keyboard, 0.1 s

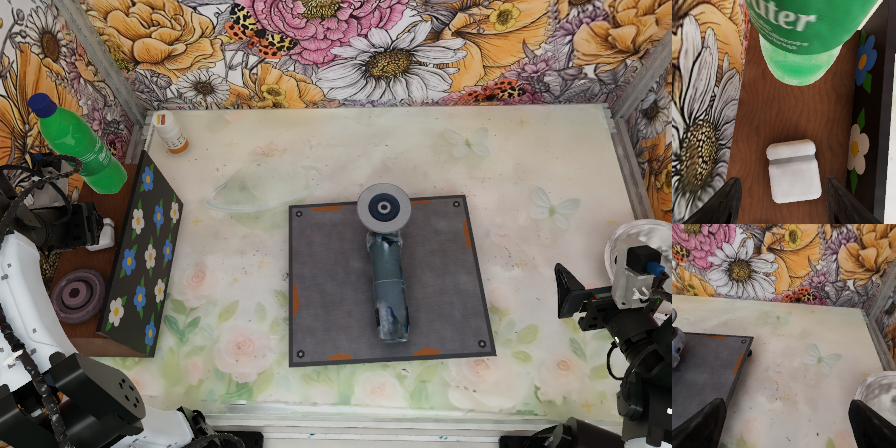R 358 687 259, -13 34 93, 99 1 14, 93. L -464 685 350, -8 86 50, 99 2 11, 59. Camera 910, -4 89 45, 100 5 0

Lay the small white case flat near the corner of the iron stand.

-
